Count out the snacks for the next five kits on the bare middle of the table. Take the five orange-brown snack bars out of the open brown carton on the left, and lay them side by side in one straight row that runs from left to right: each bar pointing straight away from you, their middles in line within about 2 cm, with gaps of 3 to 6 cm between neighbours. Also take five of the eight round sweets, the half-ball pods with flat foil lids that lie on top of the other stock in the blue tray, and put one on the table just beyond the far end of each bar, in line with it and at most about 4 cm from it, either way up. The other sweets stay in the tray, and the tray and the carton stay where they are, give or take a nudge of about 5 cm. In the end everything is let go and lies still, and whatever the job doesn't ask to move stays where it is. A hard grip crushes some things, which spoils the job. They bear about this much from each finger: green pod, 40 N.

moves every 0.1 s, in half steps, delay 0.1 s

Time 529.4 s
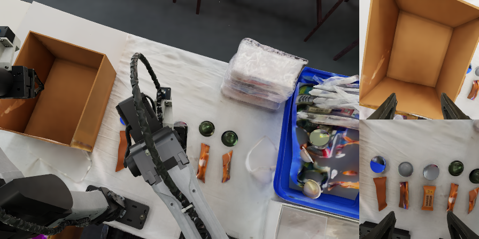C577 R488653273503596529600499494070 L406638300500597525600500501060

R501488498
R501494498
hold
hold
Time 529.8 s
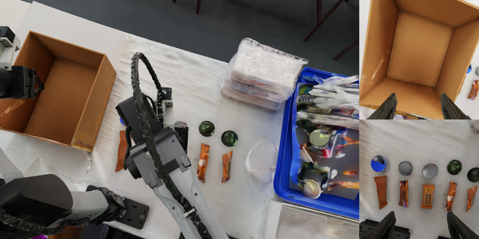C577 R488651272503596529600499493070 L406638300500597525600500501060

hold
hold
hold
hold
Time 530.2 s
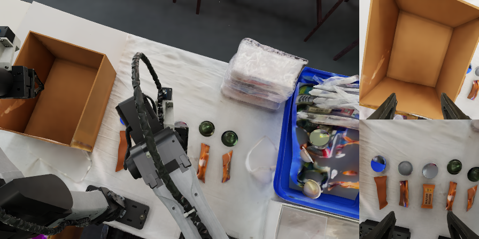C577 R488651272503596529600499493070 L406638300500597525600500501060

hold
hold
hold
hold
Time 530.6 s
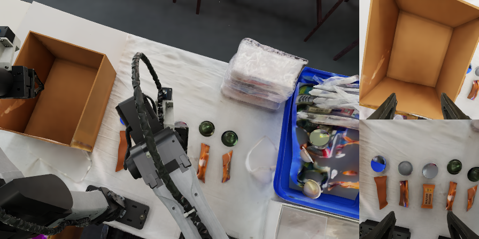C577 R488651272503596529600499493070 L406638300500597525600500501060

hold
hold
hold
hold
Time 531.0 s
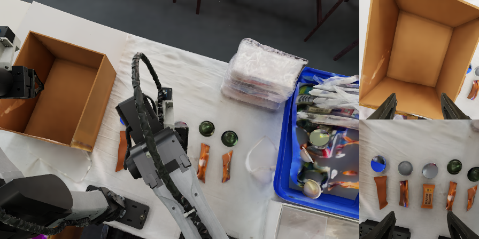C577 R488651272503596529600499493070 L406638300500597525600500501060

done
